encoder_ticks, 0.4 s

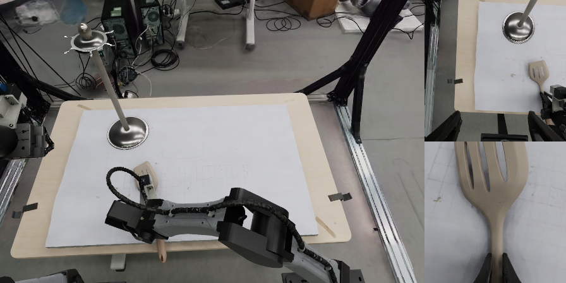R joints 72 134 97 -35 29 54, 232 143 14, 55 11 -83, 22 -98 2, 13. L joints 14 78 97 -83 5 10, 276 361 311, 44 2 -90, 4 -100 0, 76. Camera -63 -16 810, 56 -3 -83, -5 -100 0
2869,3570,3148,1651,2380,2668,13,2204,2931,3151,1099,2108,2164,76

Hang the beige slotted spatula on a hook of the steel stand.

2856,3514,3208,1537,2352,2674,0,2148,2851,3070,1191,2128,2150,55
